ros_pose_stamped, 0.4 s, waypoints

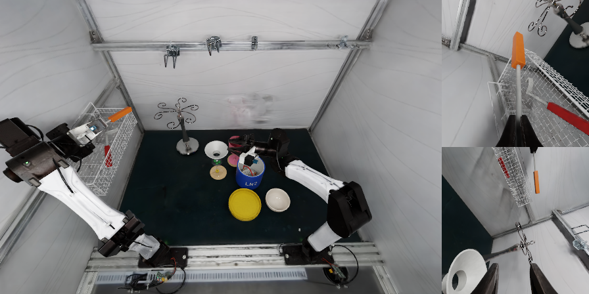R 345 16 327, 16 99 1, 36 -7 93, 35. L 279 480 478, 91 0 -40, -36 -47 -81, 6. Camera -131 64 888, 64 -1 -77, -2 -100 0
right_pose: {position: {x: 0.3449, y: 0.0161, z: 0.3268}, orientation: {x: -0.188, y: -0.679, z: -0.706, w: 0.075}}
right_gripper: {position: 0.0355}
left_pose: {position: {x: 0.2787, y: 0.4797, z: 0.4781}, orientation: {x: -0.718, y: 0.433, z: -0.468, w: 0.281}}
left_gripper: {position: 0.0061}

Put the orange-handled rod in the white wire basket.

right_pose: {position: {x: 0.3449, y: 0.0161, z: 0.3268}, orientation: {x: -0.188, y: -0.679, z: -0.706, w: 0.074}}
right_gripper: {position: 0.0361}
left_pose: {position: {x: 0.2788, y: 0.5115, z: 0.4863}, orientation: {x: -0.727, y: 0.405, z: -0.459, w: 0.310}}
left_gripper: {position: 0.0000}
